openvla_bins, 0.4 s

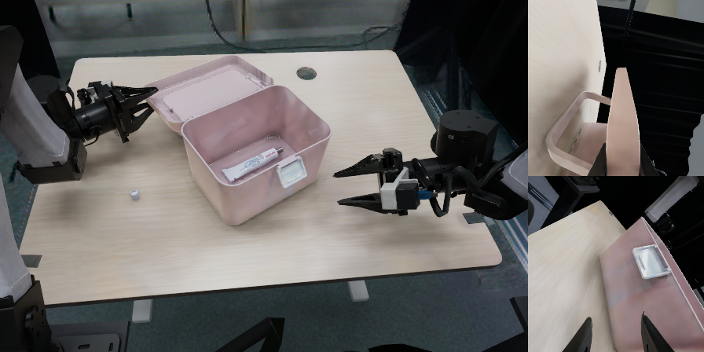R 131 20 607, -98 14 12, -16 -97 -19, 41. L -214 -150 714, 78 -46 42, -5 -73 -69, 23. Camera 566, 4 -61 -79

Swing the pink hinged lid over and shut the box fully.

128 128 128 128 128 128 116 128 110 107 174 103 150 33
